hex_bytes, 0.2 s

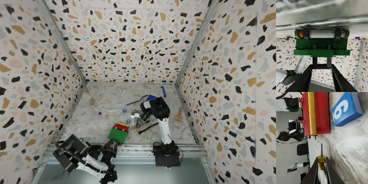R 18 848 303, -60 39 -70, 14 91 38, 18. L -147 785 179, 23 31 92, -97 2 24, 47. Camera 872, 3 76 64, 100 -4 0

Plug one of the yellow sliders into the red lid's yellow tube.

8177FD7FC8248257E0FFF800800800800800800F91
